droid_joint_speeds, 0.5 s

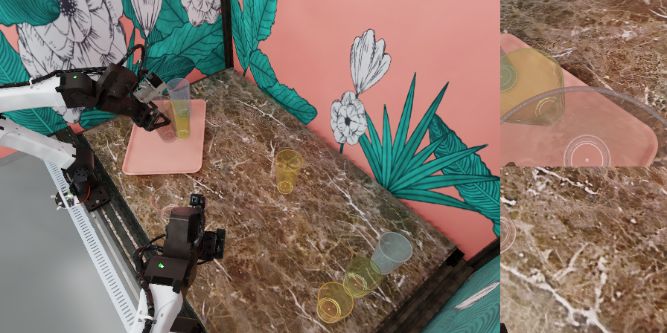R joints 45 42 31 -34 -1 -1, 174 -129 134, 49 51 -71, 72 -70 -1, 90. L joints -19 52 47 -40 -14 -14, 277 252 196, 73 0 -68, 2 -100 1, 79. Camera 39 -508 873, 38 50 -78, 79 -61 0

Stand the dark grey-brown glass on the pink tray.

[0.55, 0.54, 0.12, 0.42, -0.04, -0.03, 0.00, 0.97, 0.07, -0.19, 0.36, 0.43, 0.44, 0.32]
